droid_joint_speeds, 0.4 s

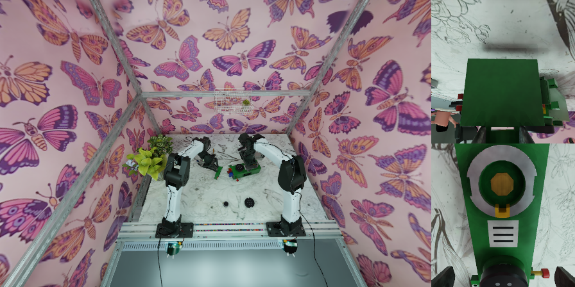R joints 26 118 102 -73 0 102, 358 -127 111, 1 1 -100, -97 -25 -1, 91. L joints -20 123 98 -69 38 -86, 337 71 93, -27 -56 -78, 92 -39 -4, 29. Camera -114 77 889, 65 0 -76, -1 -100 0

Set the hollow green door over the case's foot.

[0.00, 0.00, 0.00, 0.00, 0.00, 0.00, 0.00, -0.02, 0.07, -0.05, 0.15, 0.04, -0.04, 1.00]
